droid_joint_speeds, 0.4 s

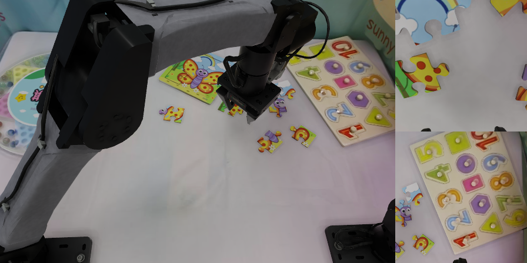R joints 0 79 87 -75 4 4, 301 -318 242, 38 -6 -92, -9 -100 3, 0. L joints -56 136 123 -75 1 -10, 264 -78 55, 1 -2 -100, -72 -70 1, 50. Camera -61 44 533, 50 -5 -86, -5 -100 3

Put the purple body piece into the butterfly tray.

[-0.39, -0.02, 0.27, -0.29, -0.19, -0.35, 1.00, -0.22, 0.19, 0.33, -0.15, 0.01, -0.14, 0.46]
